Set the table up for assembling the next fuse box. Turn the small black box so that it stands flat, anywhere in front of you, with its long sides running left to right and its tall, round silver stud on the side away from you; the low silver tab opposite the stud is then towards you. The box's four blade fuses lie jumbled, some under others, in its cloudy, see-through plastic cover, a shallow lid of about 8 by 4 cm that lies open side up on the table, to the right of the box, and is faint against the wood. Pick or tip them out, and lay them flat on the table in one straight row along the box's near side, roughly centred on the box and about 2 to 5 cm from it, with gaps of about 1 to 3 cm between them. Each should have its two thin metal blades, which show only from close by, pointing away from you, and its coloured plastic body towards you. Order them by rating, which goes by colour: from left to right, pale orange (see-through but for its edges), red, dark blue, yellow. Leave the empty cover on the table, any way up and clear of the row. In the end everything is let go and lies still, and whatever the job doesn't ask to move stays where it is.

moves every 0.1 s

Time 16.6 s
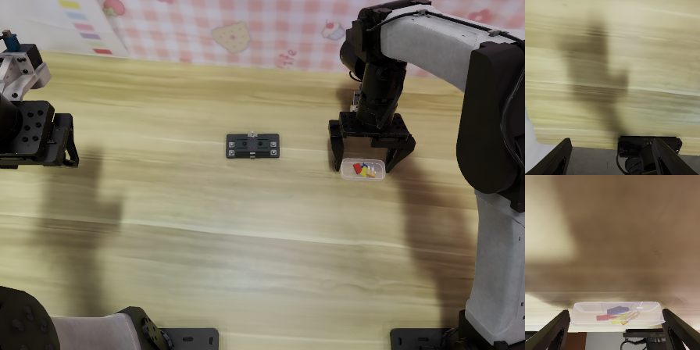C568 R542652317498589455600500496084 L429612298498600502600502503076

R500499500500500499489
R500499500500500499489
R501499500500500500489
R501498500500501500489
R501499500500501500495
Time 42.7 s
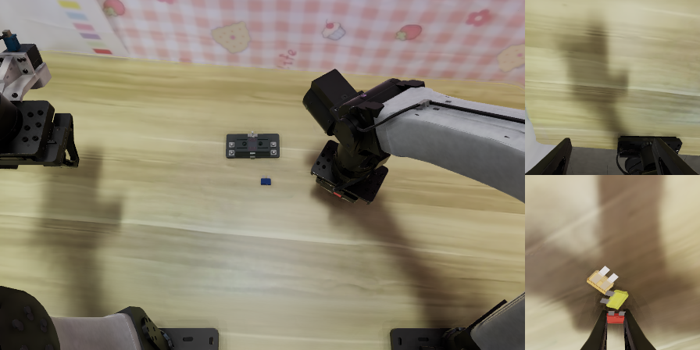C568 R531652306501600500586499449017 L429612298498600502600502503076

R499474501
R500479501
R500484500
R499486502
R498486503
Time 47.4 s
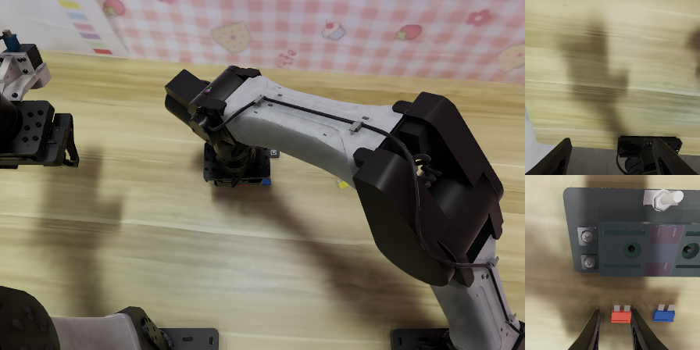C568 R487653310500600502600500504030 L429612298498600502600502503076

R502500500
R502499500
R502498500
R502489500
R502480500
R507472500500499499500
R512466501500498500500
R534472500500493500500
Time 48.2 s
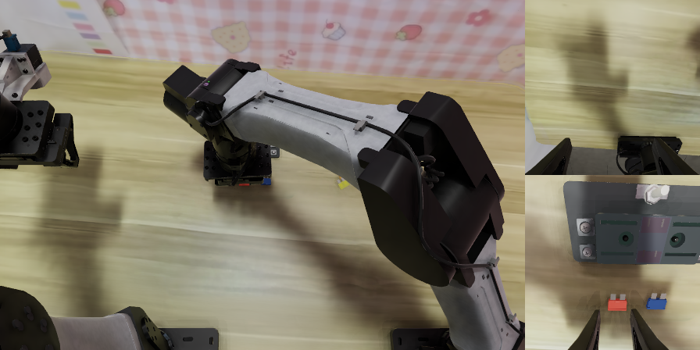C568 R489650309502600500600498506030 L429612298498600502600502503076

R552475500501489501500
R574482501502485502500
R580489504503482503500
R577495505504479504500
R570497506504477504500
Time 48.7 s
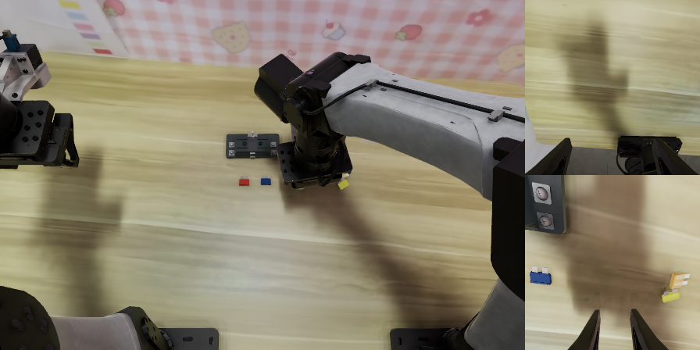C568 R520647307503600496598498520030 L429612298498600502600502503076

R553497507505479504500
R539496507505481504500
R519495507505486503500
R507494505505490502500
R501493504504494502500
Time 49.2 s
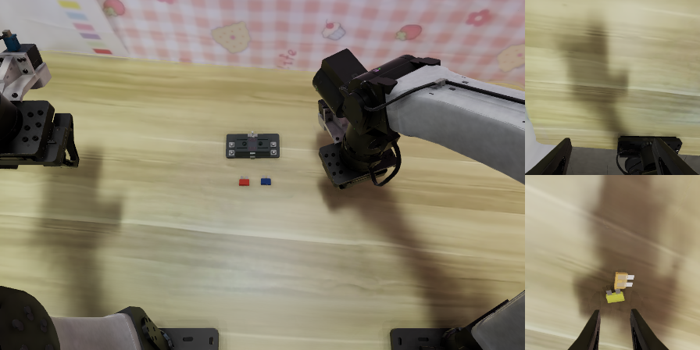C568 R533648309500600498594501535030 L429612298498600502600502503076

R501494503503497501500
R501493502503498501500
R501493501503499501500
R501494501
R501496501
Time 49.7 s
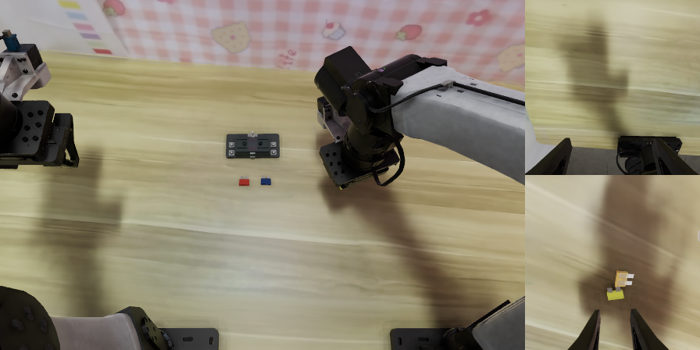C568 R533646309499600500593501537030 L429612298498600502600502503076

hold
hold
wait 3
R501504499
R500506499
R500510499
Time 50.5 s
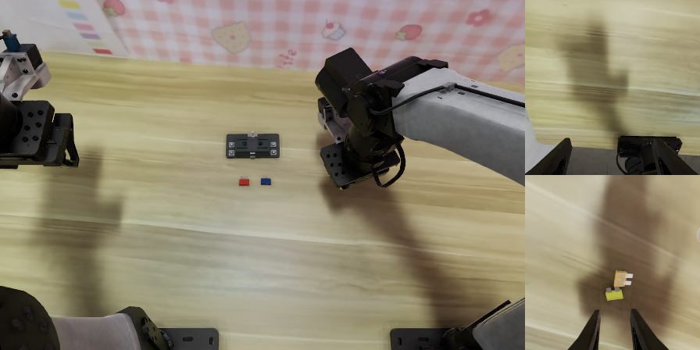C568 R533647309499600501593501537030 L429612298498600502600502503076

R499511501
R500513501
R500510501
R500512500
R499513500
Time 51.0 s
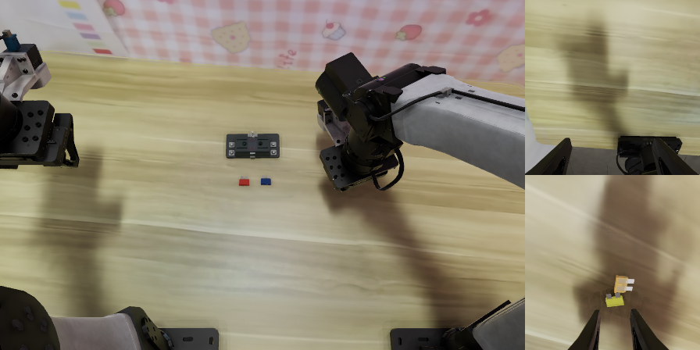C568 R533649309498600502593501537030 L429612298498600502600502503076

R500515500
R500514500
R501513499
R500510499
R500509499
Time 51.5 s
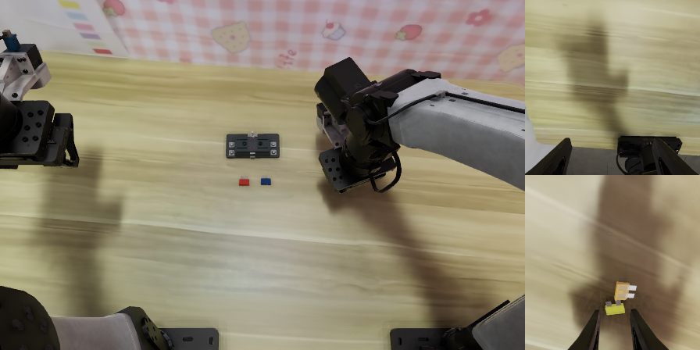C568 R533651309498600503593501537030 L429612298498600502600502503076

R500508499
R501508499
R501508498
R501507498
R501506498
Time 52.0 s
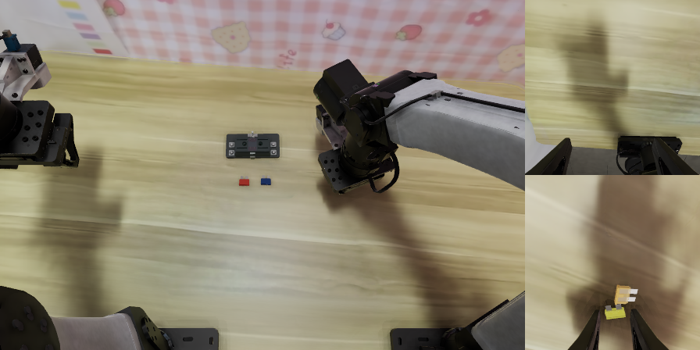C568 R533653309499600501593501537030 L429612298498600502600502503076

R501503499
hold
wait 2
R500503500500500500495
R500505500500500500495
R500505500500500500493
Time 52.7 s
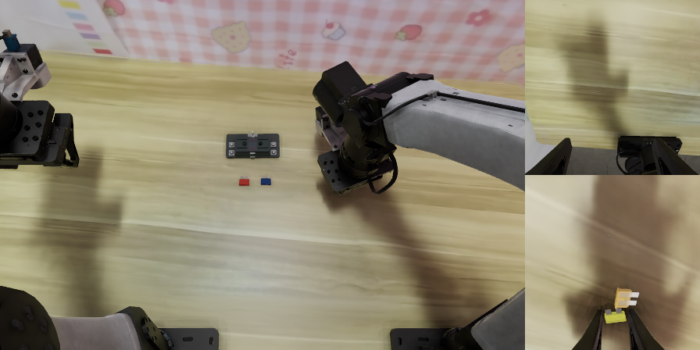C568 R533653309499600501593501537026 L429612298498600502600502503076

R500503500500500500493
R501503499500500500493
R501503500500500499493
R502495499500500499493
R502487499500500499493
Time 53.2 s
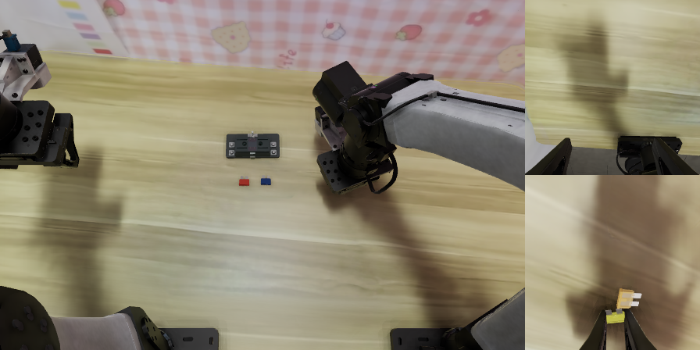C568 R532653309498600501593502537018 L429612298498600502600502503076

R502479500500500499495
R502472500500500499506
R499473503
R498477504
R499482502
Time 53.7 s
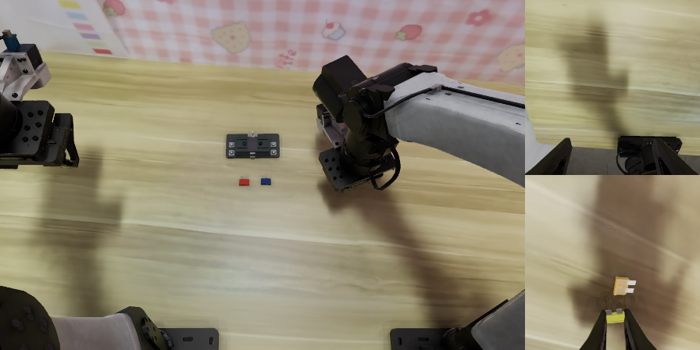C568 R533651308501600498593500537018 L429612298498600502600502503076

R498484503503500502500
R497484504503500502500
R497484504503500502500
R497486505503500502500
R498491503
